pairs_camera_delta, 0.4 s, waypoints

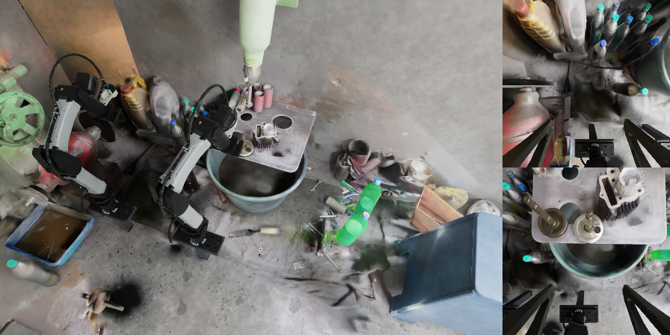R -88 -76 1114, 18 17 97, 93 28 -22, 93. L -592 -217 1227, 18 17 97, 94 25 -22, 93. Camera 1354, -1 -60 -80

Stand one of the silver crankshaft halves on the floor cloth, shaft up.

L: position x=+40 y=+3 z=+0 rotation rx=+2.4 ry=+4.3 rz=+3.2 grip=-6
